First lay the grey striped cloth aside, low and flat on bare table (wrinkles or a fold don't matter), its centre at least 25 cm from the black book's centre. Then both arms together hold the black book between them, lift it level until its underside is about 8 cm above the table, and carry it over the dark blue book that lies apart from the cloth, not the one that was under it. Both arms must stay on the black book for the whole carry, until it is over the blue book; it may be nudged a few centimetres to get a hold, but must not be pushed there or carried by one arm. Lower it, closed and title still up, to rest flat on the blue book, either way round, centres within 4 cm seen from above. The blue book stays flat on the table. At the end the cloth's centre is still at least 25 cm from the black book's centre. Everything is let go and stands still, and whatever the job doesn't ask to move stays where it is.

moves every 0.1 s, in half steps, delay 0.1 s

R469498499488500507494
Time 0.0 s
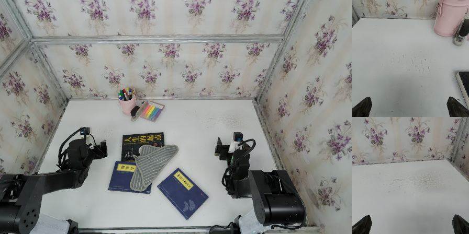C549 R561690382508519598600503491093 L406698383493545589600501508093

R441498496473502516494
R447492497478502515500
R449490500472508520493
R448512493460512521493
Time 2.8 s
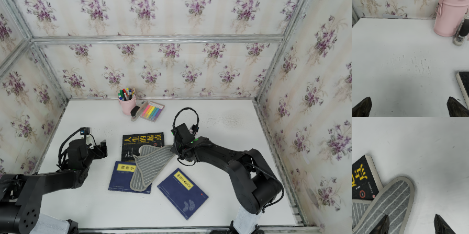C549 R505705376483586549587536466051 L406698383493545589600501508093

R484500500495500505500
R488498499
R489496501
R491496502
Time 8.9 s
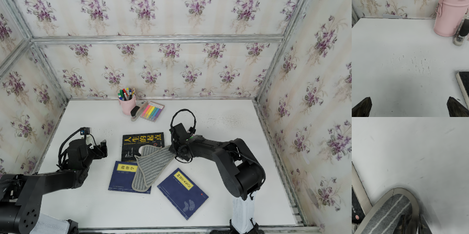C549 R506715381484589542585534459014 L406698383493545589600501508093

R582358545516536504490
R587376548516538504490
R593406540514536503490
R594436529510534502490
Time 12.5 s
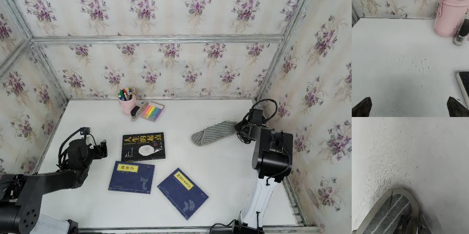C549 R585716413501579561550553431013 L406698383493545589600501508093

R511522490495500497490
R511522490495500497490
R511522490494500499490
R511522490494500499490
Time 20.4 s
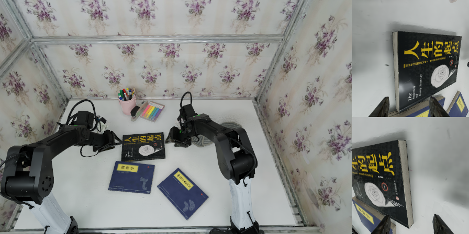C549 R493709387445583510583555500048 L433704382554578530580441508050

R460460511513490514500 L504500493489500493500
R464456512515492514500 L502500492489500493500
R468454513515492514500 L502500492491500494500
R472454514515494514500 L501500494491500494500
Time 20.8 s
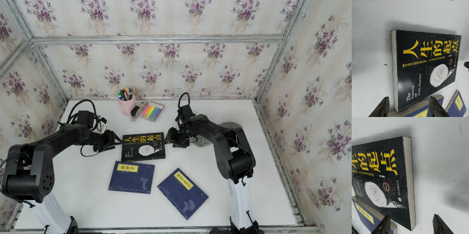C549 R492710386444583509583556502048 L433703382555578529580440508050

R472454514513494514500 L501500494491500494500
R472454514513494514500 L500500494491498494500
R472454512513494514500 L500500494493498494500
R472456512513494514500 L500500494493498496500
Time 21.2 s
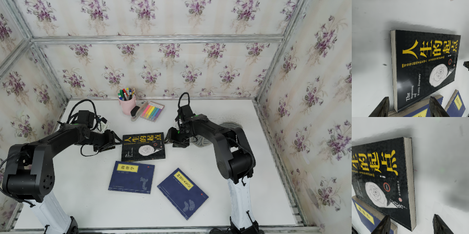C549 R492709386444583509583556502048 L433704382556578529580440508050

R472456512513494514500 L500500492493500496500
R472456512513494514500 L500502492493500496500
R472456512513494514500 L500500492493500496500
R472456512513494514500 L500500494493498496500
R475458510513494514500 L500500494493498496500
R483462510512496509500 L500500494493498496500
R490468508509498506500 L500500494493500496500
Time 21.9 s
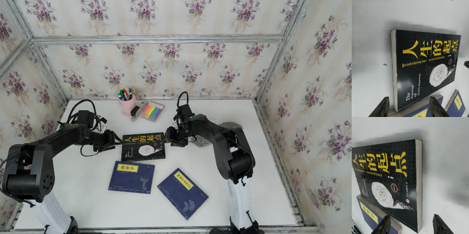C549 R489708387441580510581559505048 L433704382556578529580440509050

R494472507507498504500 L500500494493500496500
R497472505507498504500 L501500494495500497500
R497474505507498504500 L501502494495500495500
R497476503505500503500 L501502494495500495500
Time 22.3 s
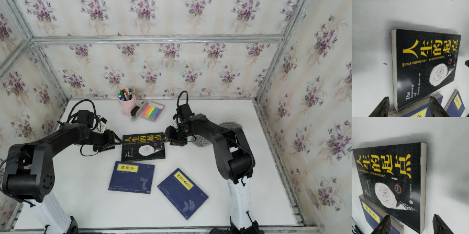C549 R488707387440580510580559506048 L433703381556578528580440509050

R497476503505500503500 L501502494495500497500
R497476503505500503500 L501502494495498497500
R497476503505500503500 L500502494495498497500
R497478503505500503500 L499502496495500497500
R497478503505500503500 L500502494
R499478504 L501502494
R500478502 L501502494
R500478502 L501502496
R494500507 L504524501
R489516512506504501500 L507540506495504497500
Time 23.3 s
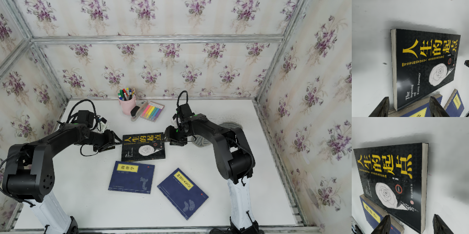C549 R488707388440579510580560506048 L433704381556578528579440509050

R486528513504504501500 L508548510497504497500
R490542506 L509546506
R500556500497506497500 L507534504
R505560497495506497500 L508530500
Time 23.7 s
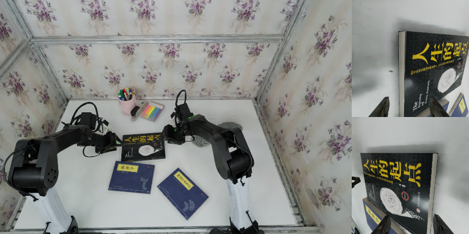C549 R485708390438577514578561509048 L433710383556578527579440510050

R507550496493506496500 L508526494
R507542498495504497500 L509528490
R507540496495504497500 L509526490497504497500
R507544496495504497500 L509530488497504497500
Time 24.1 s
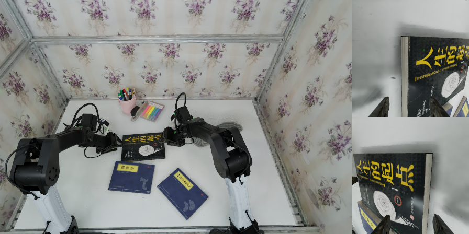C549 R485711390438577514578562509048 L433712384556578528579440509050

R508550492493504496500 L509532488495504497500
R508550492493504496500 L510532486495504497500
R508544492493504496500 L509524488497504497500
R506536491493504496500 L508524483494504499500
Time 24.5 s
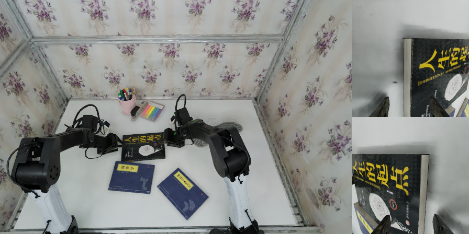C549 R485714390438577514578562509048 L434714385557577529579439508050

R506530491493504496500 L505526481492504500500
R509530490493504496500 L505526481492502500500
R509530490493504496500 L505524481492502500500
R509530490493504496500 L505524479492502500500
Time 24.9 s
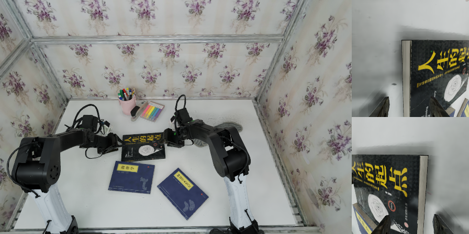C549 R485714391438577514578562509048 L434714385557577529578439508050

R509530490493504494500 L503526478490502500500
R509530490493504494500 L503526478490502500500
R509530490493504494500 L503526478490502500500
R509530490493504494500 L505526479490502500500
R509530490493504496500 L505526479490502500500
R509528490493504496500 L505526479490502500500
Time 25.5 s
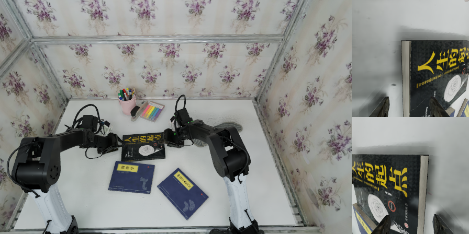C549 R485714391437576515578562509048 L434714385557576530578438508050

R511528490491504494500 L505526479490502500500
R511528488491504494500 L503526478490502500500
R511528488491504494500 L503526478489502501500
R511528488491504494500 L501524480489502501500
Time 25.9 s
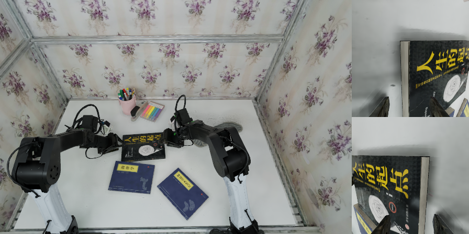C549 R485714391437576515578562509048 L434714386558576530578438507050

R511528488491502494500 L499524479489502501500
R511528488491502494500 L499524479489502501500
R511528488491502494500 L499524479489500503500
R511528488491502494500 L499524479491502504500
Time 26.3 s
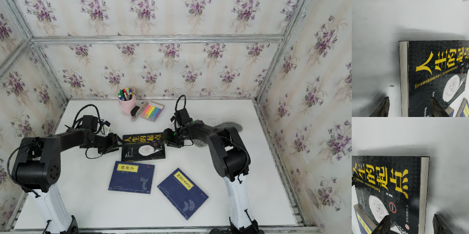C549 R485714391437576515578563509048 L435714386559575530578437507050

R511528488491502494500 L499524481491500504500
R511528488491502494500 L497524481491500504500
R511528488491502494500 L497524479489500503500
R511526488491502494500 L497526479489500503500
R498516493493502494500 L511516490489500503500
R488508497491502494500 L523508499489500503500
R485504501491502494500 L526506504489500503500
R476504496493500496500 L530506503491500502500
R475504492 L527506499491500502500
R480504491 L519506497493498502500
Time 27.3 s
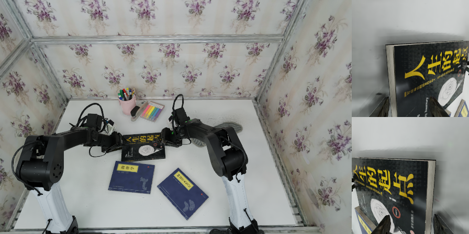C549 R482714391438577514578562507048 L439714387559576528578437507049

R478502490498498501500 L520504495494500499500
R472500489499494504500 L524504494495504497500
R466498487499492506500 L529502493497506495500
R463496485500492508500 L533500492498508493500
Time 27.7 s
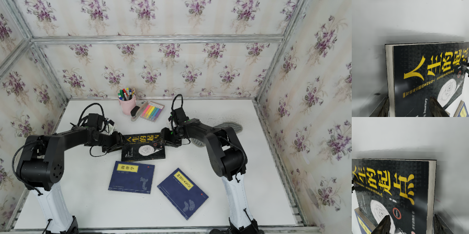C549 R482714392439578514579561506048 L439714387558576528578438508049

R459492484500490510500 L537498491498508491500
R453490482500488510500 L541496492498510491500
R453490482501488511500 L542496490498510491500
R453490482501488511500 L541496492498510491500
R453490482501488511500 L541496492498510491500
R453490482501488511500 L541494492498510491500
R453490482501488511500 L541496492498510491500
R453490482501488511500 L541496492498510491500
R453490482501488511500 L541496492498510491500
R453490482501488511500 L541496492498510491500
R453490482501488511500 L541496492498510491500
R454478485501488513500 L539486493500510490500
R456468487503488513500 L538476495501510488500
R453452490506486516500 L540464498503512488500
R451440492508486518500 L541452500505512487500
R448426493510486519500 L543442502505512487500
R447414497512486519500 L542430506510512486500
R447414497511486521500 L543430511512512484500
R446414501513486522500 L540434512514512485500
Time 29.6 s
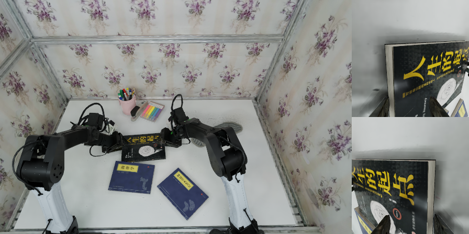C549 R482714390440579512580560505049 L439713386558577525578438510049

R446416503515486522500 L540434512516512485500
R445416505517486523500 L540436512516512485500
R445416507517486523500 L540436514516510485500
R445416507517486525500 L540436514516510485500
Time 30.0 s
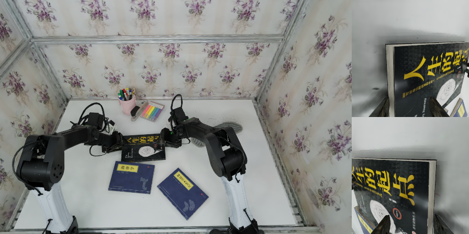C549 R482714390440579512580560504049 L439713386558578525578438510049

R445416507517486525500 L540436514516510485500
R444416509518486525500 L540436514516512485500
R444416509518486525500 L540436514516512485500
R444416509518486525500 L538438514516510485500
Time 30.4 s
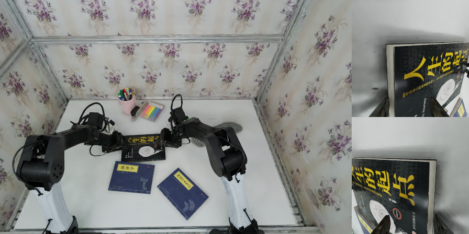C549 R482714390440579511580560504049 L439713386558578525578438510049

R444416509518486525500 L538440512516510485500
R444416509518486525500 L538442512516510485500
R444398509518486525500 L538430512516510485500
R445380507518486525500 L539418510516510485500
R445364507518486525500 L539402510516510485500
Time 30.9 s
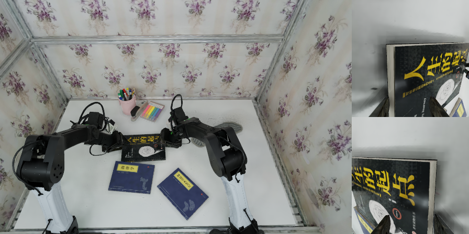C549 R483713389441580510581559503049 L440712386558578524578438510049

R444366509520486526500 L537406509516510485500
R445358507522486528500 L537402507514510485500
R443366504522486528500 L536420503512510484500
R443368504524486529500 L535434500510510486500
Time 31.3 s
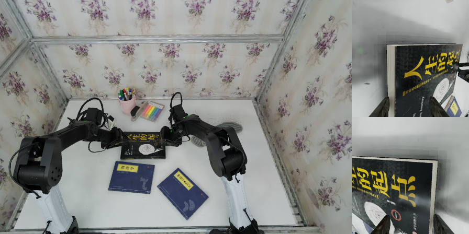C549 R483711389442581509582558502049 L440705387559577526578438508049

R445354505525486531500 L536428495510510486500
R445354507525486531500 L536432497510510486500
R444356509527486531500 L533432498510508486500
R442360510529486532500 L533438500510508486500
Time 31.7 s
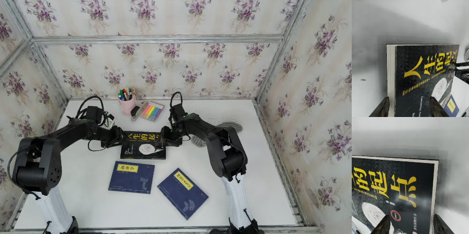C549 R483710388443582508582557501049 L441703387559577526578438508049

R442366510529486532500 L533446500510508486500
R441368512527486531500 L533448500510508486500
R447354507527486531500 L536432497510508486500
R445354507527486531500 L536432497510508486500
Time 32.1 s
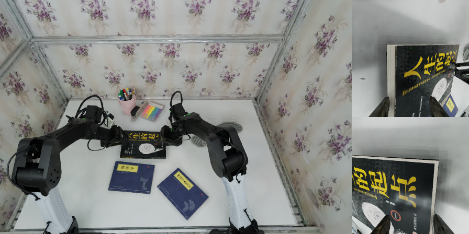C549 R483709388443582507582557501049 L441702386559577526578438508049

R444356509529486532500 L533432498510508486500
R443360513529486532500 L533438502512508486500
R443366513529486532500 L533446502510508486500
R443368513529486532500 L533448500510508486500
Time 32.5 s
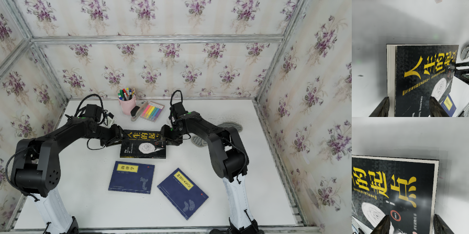C549 R484707388443582507582557501049 L441700386559577526578438508049

R443368513529486532500 L533448500510508486500
R443370513529486532500 L533448502510508486500
R443370513529486532500 L533448502510508486500
R443370513529486532500 L533448502510508486500
R443370513529486532500 L533448502510508486500
R443370513529486532500 L533448500510508486500
R449360506527486531500 L537436493510508486500
